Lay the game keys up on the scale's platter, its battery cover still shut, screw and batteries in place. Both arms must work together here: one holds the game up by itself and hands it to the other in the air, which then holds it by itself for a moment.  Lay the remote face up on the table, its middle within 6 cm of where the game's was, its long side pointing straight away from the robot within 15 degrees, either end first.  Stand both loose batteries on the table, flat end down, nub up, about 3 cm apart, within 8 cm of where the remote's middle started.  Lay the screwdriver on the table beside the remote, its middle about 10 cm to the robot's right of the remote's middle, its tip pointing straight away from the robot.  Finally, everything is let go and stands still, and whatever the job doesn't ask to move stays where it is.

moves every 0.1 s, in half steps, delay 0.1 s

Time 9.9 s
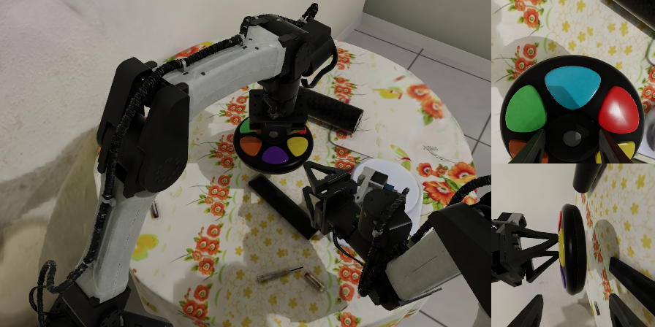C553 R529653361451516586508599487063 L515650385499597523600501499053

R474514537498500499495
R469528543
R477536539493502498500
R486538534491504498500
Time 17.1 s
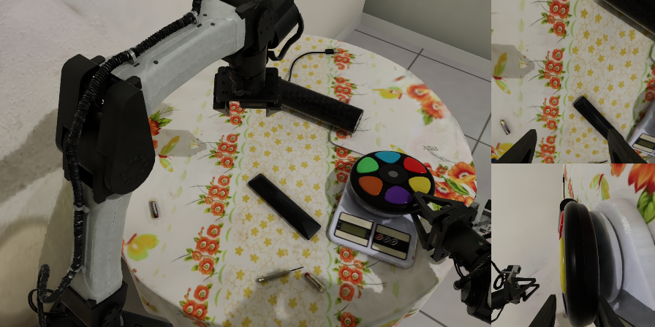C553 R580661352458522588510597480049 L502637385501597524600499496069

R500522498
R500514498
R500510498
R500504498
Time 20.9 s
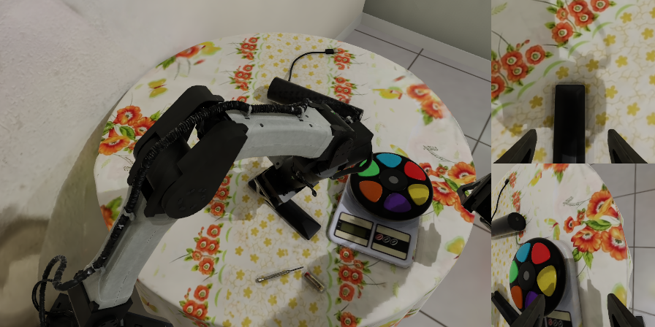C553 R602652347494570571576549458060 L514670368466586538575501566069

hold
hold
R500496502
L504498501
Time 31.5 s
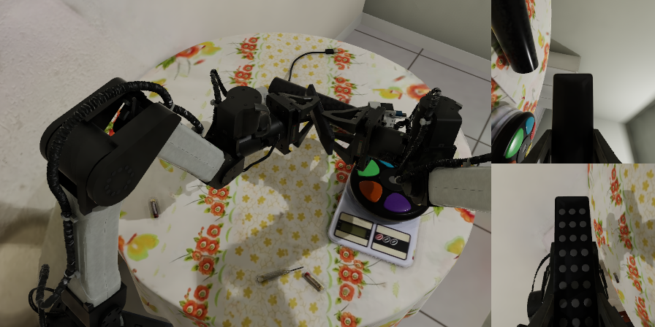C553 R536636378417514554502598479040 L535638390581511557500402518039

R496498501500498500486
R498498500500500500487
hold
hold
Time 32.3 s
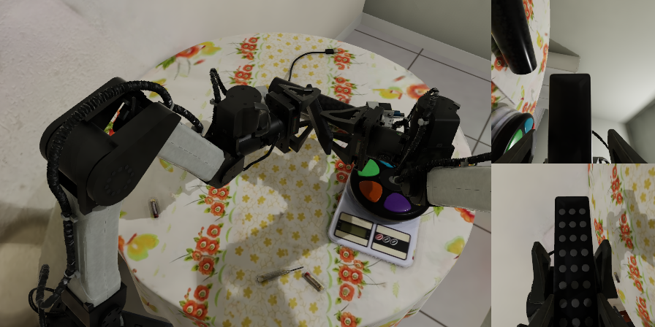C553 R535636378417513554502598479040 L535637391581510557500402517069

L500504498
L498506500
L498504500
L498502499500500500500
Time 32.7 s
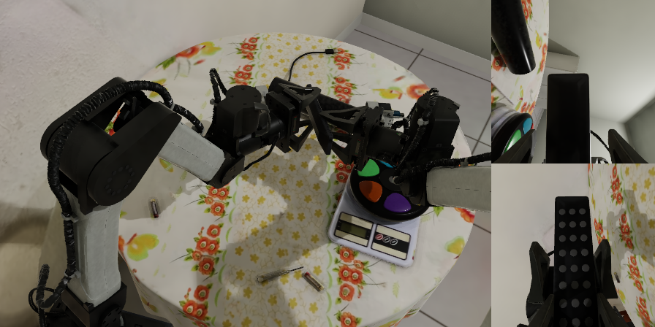C553 R535636378417513554502598479040 L535637391581510557499402517070

L482500486
L467498473
R504508499499502496490 L436526456498500515500
R506520500496502493490 L414540443497498528500
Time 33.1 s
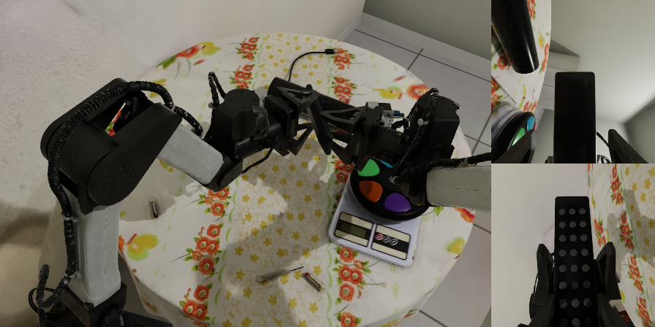C553 R535636379417513554502598479040 L533640389581512557500402519070

R507540502493506479490 L380530433506494548500
R506554507490508467490 L361530423513494567500
R498560515492512444490 L355526423516496582500
R484558518496510427490 L355530429519496592500
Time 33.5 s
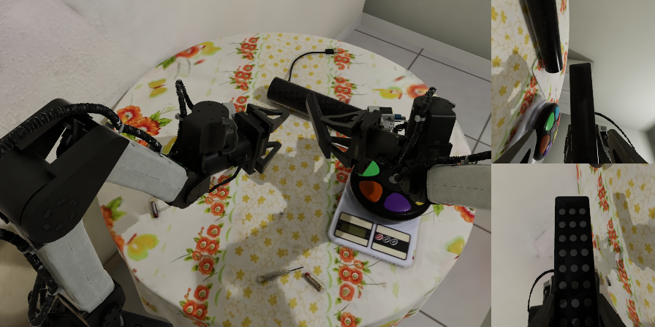C553 R536642380421523556510596474040 L516641379576524561518403516070

R466554521500506407490 L356546435513502600500
R462552520501506397490 L355566431504506608500
R466558521499506389490 L353574430498512614500
R474572519496508384490 L354562427494520617500
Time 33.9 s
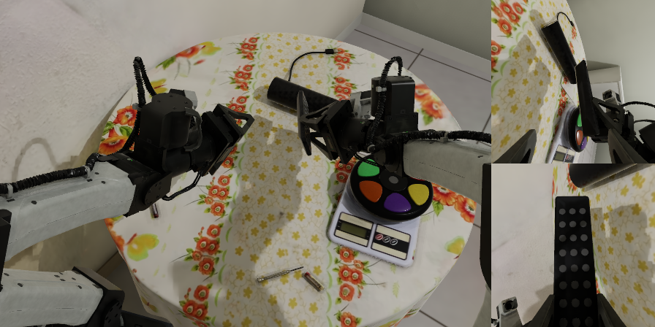C553 R528645386438550560547585477040 L496638373561542567553416504070

R480594519489510381490 L355536431494530615500
R487612514484514378490 L355518431491538612500
R484616512486514380490 L356516429482546608500
R481606515489512383490 L360520426472552604500
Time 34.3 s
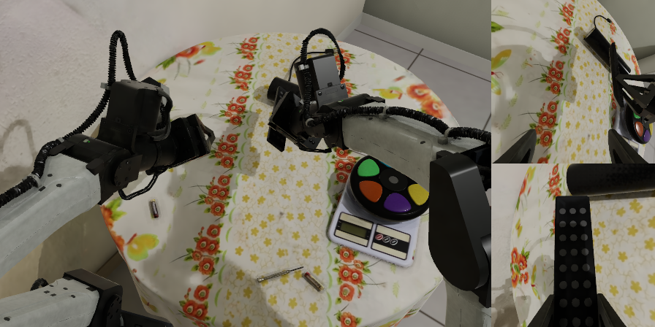C553 R517652392471573562583551477040 L476638368539566565587451497070

R467600525496508402490 L370516432466550589500
R454598532502506419490 L380514439464546577500
R485594514500506440490 L406516447465536556500
R514590499495506456490 L433512453469530541500
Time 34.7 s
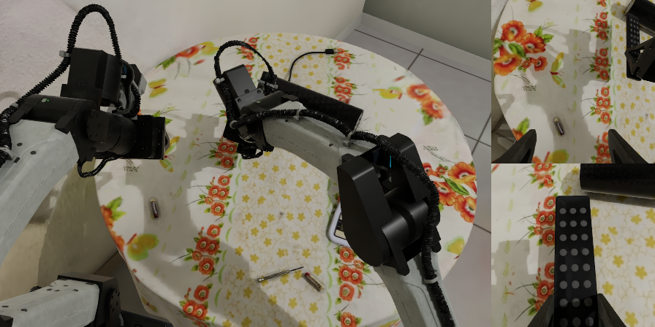C553 R503665399502577564596516478040 L456637366517583554598489486070

R537570484492508469490 L464512455477522524500
R535548491495506479490 L482510459483516515500
R529534493496506483490 L491508463485510508500
R527534491496504484490 L494506467487506505500
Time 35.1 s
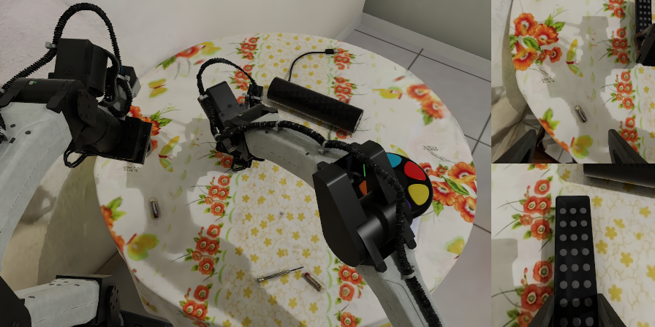C553 R502672398510577563597505477040 L450637364511588547597499478070

R527536491494504485490 L495504470489504505500
R527536491495504487490 L495502470491504504500
R525536492495504487490 L496502474492502502500
R524536490495504487490 L495500481494502501500
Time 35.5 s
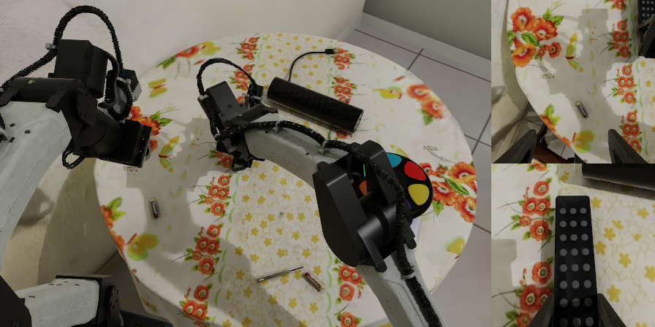C553 R503672398511577563597505477040 L450638362511589544597500476070

R522536490493504487526 L497498486
R518532489494502491526 L500496494
R513520493494502493518 L501496498
R507510494
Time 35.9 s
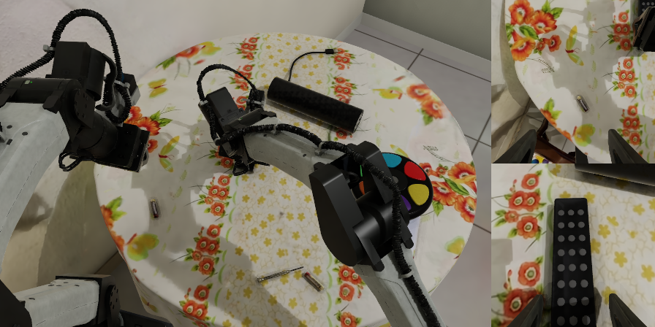C553 R505675397516577562597500476064 L449638360510590542597501475070

R503504497
hold
hold
R499494502
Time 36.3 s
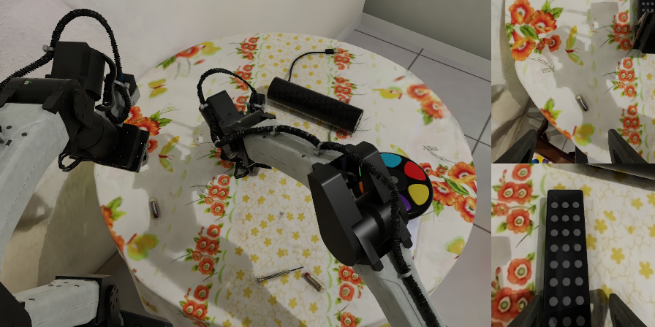C553 R506677397517578561597498476064 L449638360510590542597501475070

R497492503
R497492503
R497494503
hold
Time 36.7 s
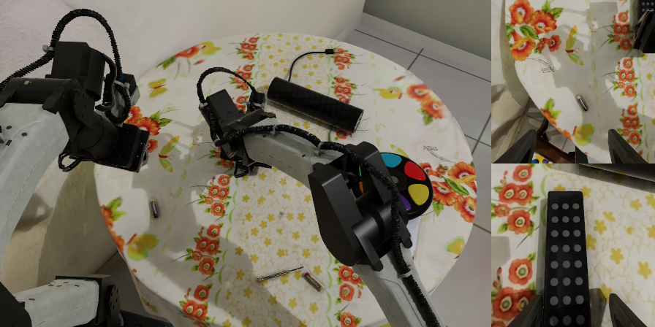C553 R506676397517578561597497476064 L449638360510590542597501475070

hold
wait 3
R501486487
R502472475496500499500
R498456459489494497500
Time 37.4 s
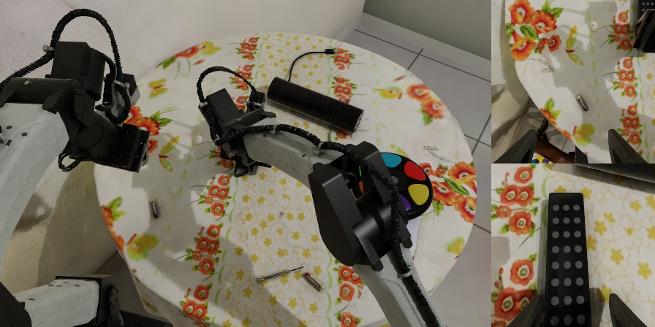C553 R506676397517578561597497476064 L449638360510590542597501475070

R492436444484488496500
R499406422477476498500
R502382399467462498500
R515382362454448497492
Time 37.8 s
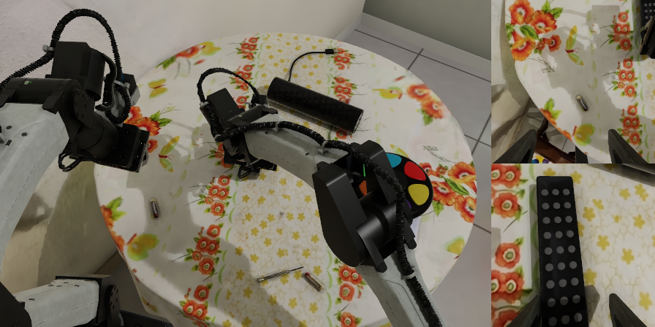C553 R508673390519583553597491479064 L449638360510590542597501475070

R529402336443438496492
R542440314432434492490
R551470308428432491494
R553492307425430490492
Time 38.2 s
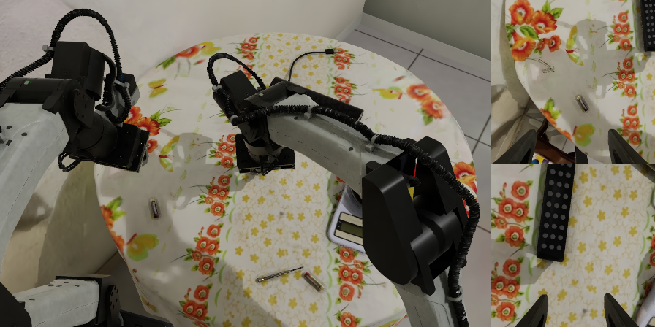C553 R513659371510593536599486507053 L449638360510590542597501475070

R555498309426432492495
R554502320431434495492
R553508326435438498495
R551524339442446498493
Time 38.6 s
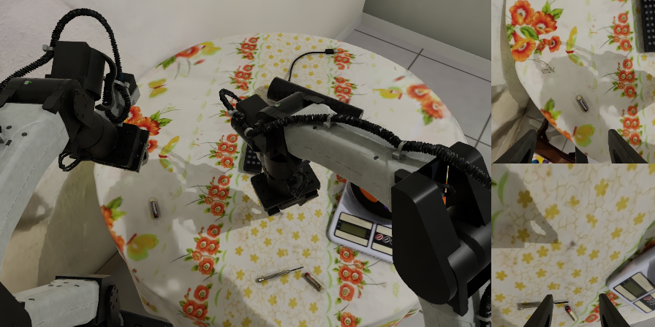C553 R520662349511599509592486537044 L449638360510590542597501475070

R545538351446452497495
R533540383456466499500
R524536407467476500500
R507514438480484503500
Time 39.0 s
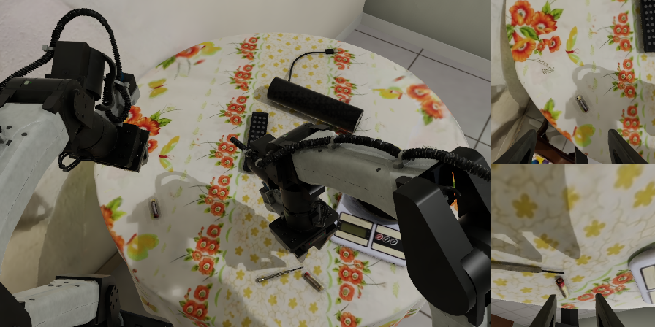C553 R530671329519597484580494559038 L449638360510590542597501475070

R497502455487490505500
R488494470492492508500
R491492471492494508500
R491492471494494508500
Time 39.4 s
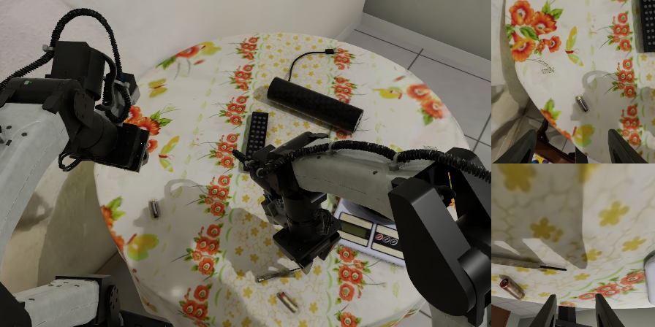C553 R531673326520596480578496562038 L449638360510590542597501475070

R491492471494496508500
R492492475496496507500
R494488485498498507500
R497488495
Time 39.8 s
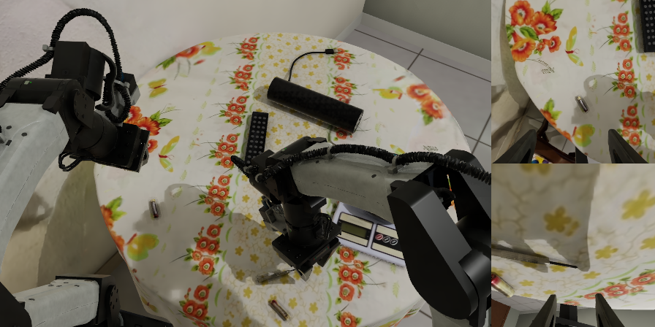C553 R530673323519596478577500564038 L449638360510590542597501475070

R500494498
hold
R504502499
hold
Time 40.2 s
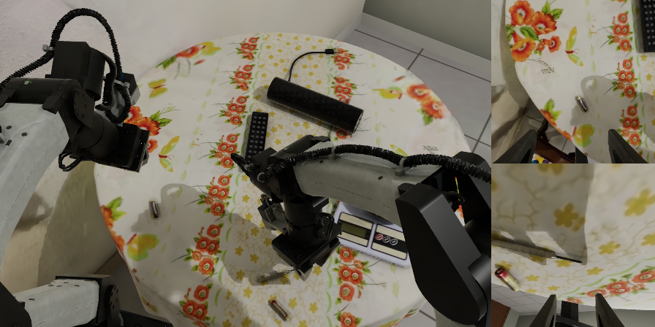C553 R529672322517596478577501564038 L449638360510590542597501475070

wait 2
R486488487500506498500
R471474474500512498500
R431476447502504500500
R398480429503496503500
R411496434502494501500
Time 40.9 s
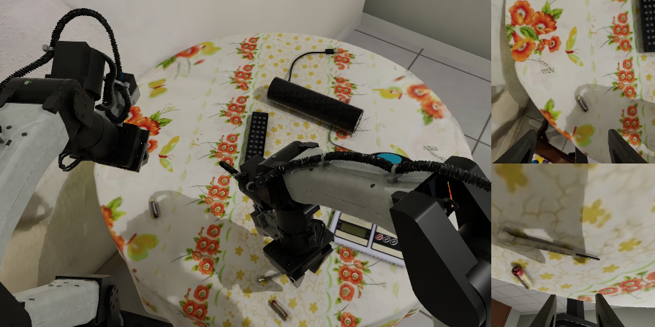C553 R524671317518596479576500565038 L449638360510590542597501475070

R439514447498498499500
R476516477499506496500
R491514498499510496500
R497514503499510496500
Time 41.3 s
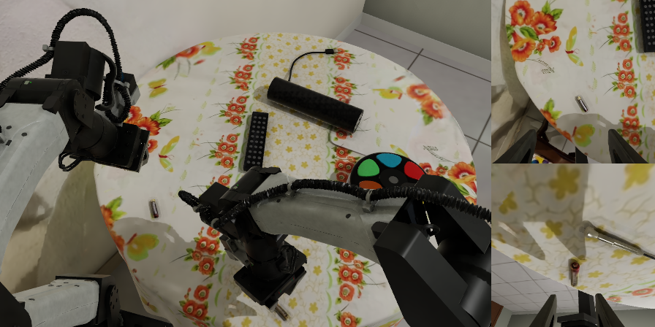C553 R514671309518596480572501569038 L449638360510590542597500475070

R497514503500508498500
R497514503500506498500
R497514503500506498500
R497514503
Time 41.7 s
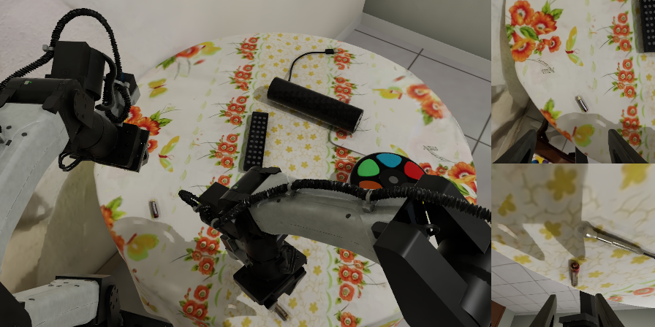C553 R514671309518596480573501568038 L449638360510590542597500475070

R497512503
R497508503
R497502503
hold
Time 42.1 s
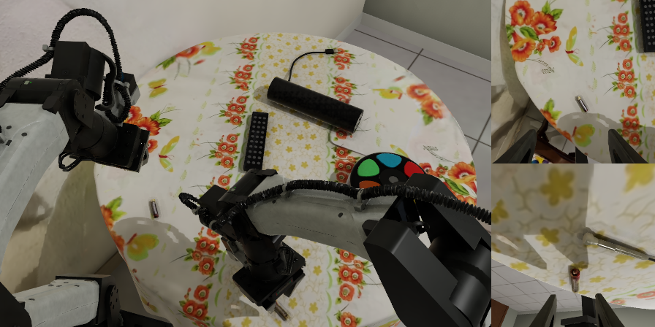C553 R514673309519596479575500566038 L449638360510590542597500475070

hold
hold
hold
hold
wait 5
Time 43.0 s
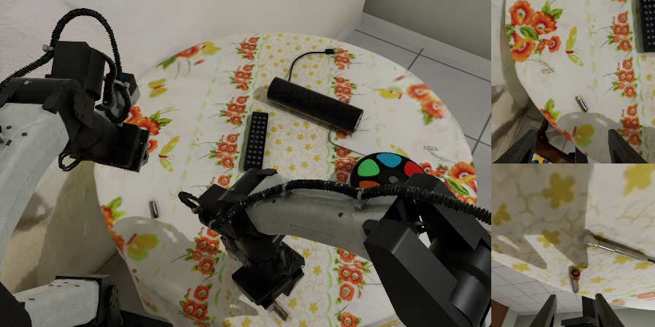C553 R514672309518596479575500566038 L449638360510590542597500475070

hold
R495512503500496500500
R487526507500492502500
R489534507500492502500
R493534504500492502500
R498526500500494500500
R505524495500494498500
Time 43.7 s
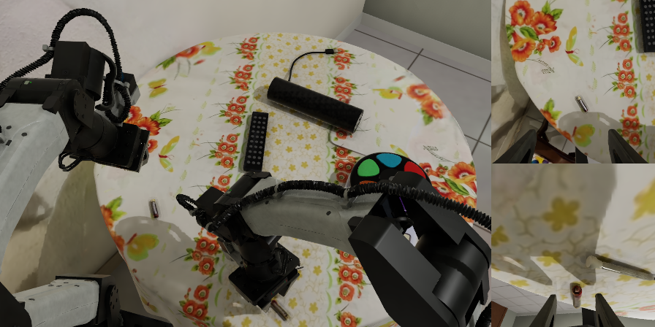C553 R512676310518596480574501567038 L449638360510590542597500475070

R508520492497494497494
R510516491497494497494
R512514489497494497491
R512512489497496497494
